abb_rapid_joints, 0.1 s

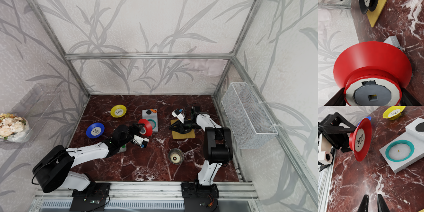R joints 1 104 67 -49 -65 -52, 329 -154 136, 4 91 -42, 83 -26 -49, 15. L joints -40 85 35 24 0 89, 322 40 128, 69 -57 -45, -36 28 -89, 72. Camera -107 -85 905, 63 1 -78, 1 -100 -1
T_ROB_R: MoveAbsJ [0.6,103.9,67.1,-48.6,-65.1,-52.0], vmax, fine, tool0;
T_ROB_R: g_MoveTo 14.5;
T_ROB_L: MoveAbsJ [-39.7,84.9,34.9,23.7,-0.2,89.0], vmax, fine, tool0;
T_ROB_L: g_MoveTo 71.7;

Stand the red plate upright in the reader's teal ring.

T_ROB_R: MoveAbsJ [2.0,106.6,67.6,-49.6,-72.2,-58.1], vmax, fine, tool0;
T_ROB_R: g_MoveTo 14.7;
T_ROB_L: MoveAbsJ [-41.7,93.7,31.3,48.2,0.3,89.6], vmax, fine, tool0;
T_ROB_L: g_MoveTo 61.3;
